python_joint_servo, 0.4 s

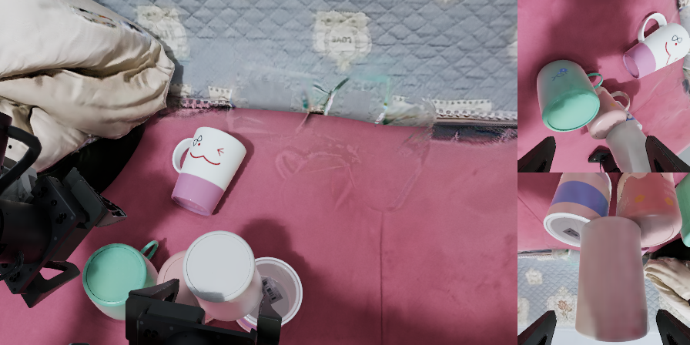R joints 77 94 83 -73 44 -102, 186 26 218, 70 -10 -71, 8 100 -5, 92. L joints -3 72 60 -64 22 -53, 240 175 185, 20 -39 -90, 70 -58 41, 84. Camera 108 -23 744, 38 4 -92, 9 -100 0
right.servo_j([1.343, 1.647, 1.440, -1.270, 0.776, -1.776])
right.gripper.move(0.092)
left.servo_j([-0.044, 1.249, 1.040, -1.123, 0.391, -0.933])
left.gripper.move(0.084)

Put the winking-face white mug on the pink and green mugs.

right.servo_j([1.357, 1.572, 1.533, -1.470, 0.754, -1.365])
left.servo_j([-0.297, 1.468, 1.147, -0.883, 0.138, -0.464])
left.gripper.move(0.083)
